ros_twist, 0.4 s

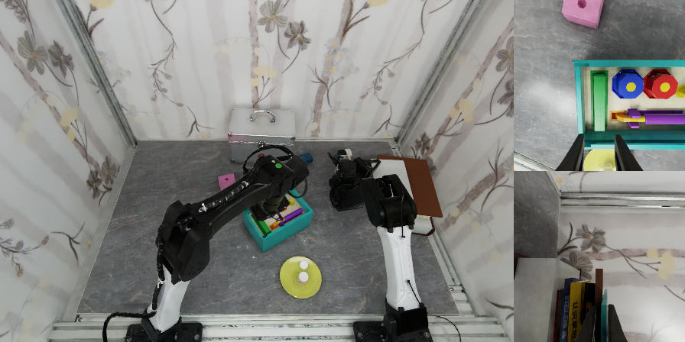R 531 -378 101, 49 -87 1, 1 1 100, 13. L 300 34 153, 20 12 -97, 50 -87 0, 29. Camera -127 59 881, 63 -1 -78, -1 -100 0

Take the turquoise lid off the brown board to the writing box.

right_twist: {linear: {x: 0.001, y: 0.000, z: 0.001}, angular: {x: 0.00, y: -0.01, z: -0.01}}
right_gripper: {position: 0.032}
left_twist: {linear: {x: 0.000, y: 0.000, z: 0.000}, angular: {x: 0.00, y: 0.00, z: 0.00}}
left_gripper: {position: 0.029}
